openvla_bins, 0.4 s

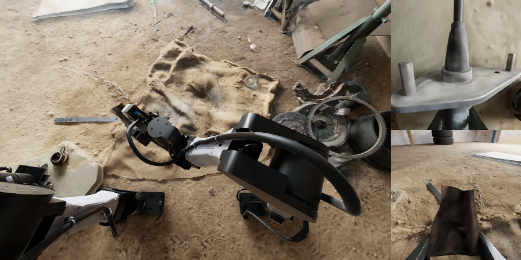R -214 -33 492, -83 -42 38, 54 -78 32, 51. L -504 183 474, -27 34 90, 13 -91 38, 24. Camera 589, 0 -38 -93

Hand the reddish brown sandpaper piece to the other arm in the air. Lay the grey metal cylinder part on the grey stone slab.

128 128 128 128 128 128 113 128 128 128 126 128 128 138
